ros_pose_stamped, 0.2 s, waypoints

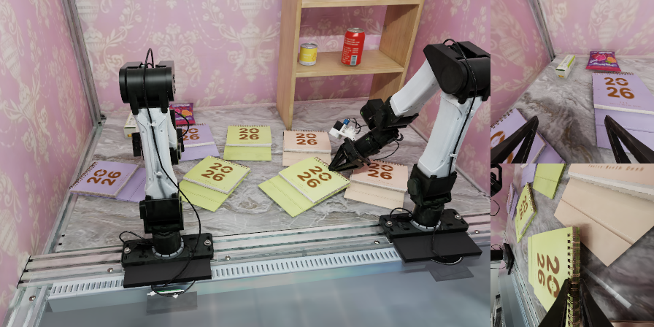R 240 -162 35, 15 70 -70, 38 -69 -61, 17. L 383 349 87, 90 27 -34, 25 -96 -10, 95. Camera -635 224 657, 83 -12 -55, -14 -99 0
right_pose: {position: {x: 0.2397, y: -0.1622, z: 0.0348}, orientation: {x: -0.909, y: -0.151, z: -0.144, w: 0.361}}
right_gripper: {position: 0.0172}
left_pose: {position: {x: 0.3832, y: 0.3491, z: 0.0868}, orientation: {x: -0.814, y: -0.073, z: -0.565, w: 0.114}}
left_gripper: {position: 0.0946}

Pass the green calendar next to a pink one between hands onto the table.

right_pose: {position: {x: 0.2433, y: -0.1633, z: 0.0337}, orientation: {x: -0.910, y: -0.150, z: -0.151, w: 0.355}}
right_gripper: {position: 0.0000}
